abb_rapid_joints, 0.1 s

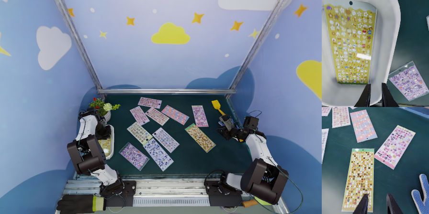R joints -26 73 49 -38 -41 -50, 304 -322 151, 61 44 -66, 58 -82 -1, 28. L joints 24 95 72 -69 4 7, 266 404 102, 2 -9 -100, 29 -95 9, 17. Camera -123 65 893, 64 -1 -77, 0 -100 1
T_ROB_R: MoveAbsJ [-25.9,73.2,48.5,-38.0,-41.2,-50.3], vmax, fine, tool0;
T_ROB_R: g_MoveTo 28.2;
T_ROB_L: MoveAbsJ [23.6,95.0,72.4,-69.2,4.3,6.8], vmax, fine, tool0;
T_ROB_L: g_MoveTo 17.3;

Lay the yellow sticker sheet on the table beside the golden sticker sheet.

T_ROB_R: g_MoveTo 27.7;
T_ROB_L: MoveAbsJ [26.0,98.9,70.5,-64.1,4.5,14.8], vmax, fine, tool0;
T_ROB_L: g_MoveTo 16.3;
